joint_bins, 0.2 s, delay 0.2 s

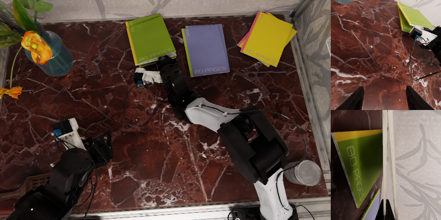R joints 33 136 81 36 21 -85, 548 -19 68, 94 18 -30, 29 9 95, 2. L joints -35 54 32 -21 -17 -49, 259 178 144, 74 -18 -65, 17 -89 43, 62. Camera 154 8 758, 27 -3 -96, -6 -100 2

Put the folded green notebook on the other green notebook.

128 128 128 128 128 127 0 128 128 128 128 128 128 164
